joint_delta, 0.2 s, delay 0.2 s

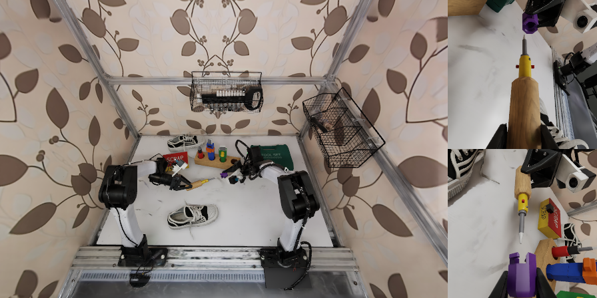R joints 16 107 64 -14 -56 -104, 354 -54 123, 7 89 -46, 63 32 71, 27. L joints -4 115 66 -53 71 52, 304 129 102, -12 -94 -31, -67 -16 73, 30. Camera -123 -57 912, 63 1 -77, 1 -100 -1

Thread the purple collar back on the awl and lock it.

R502507499518515510473 L500500500502500500470
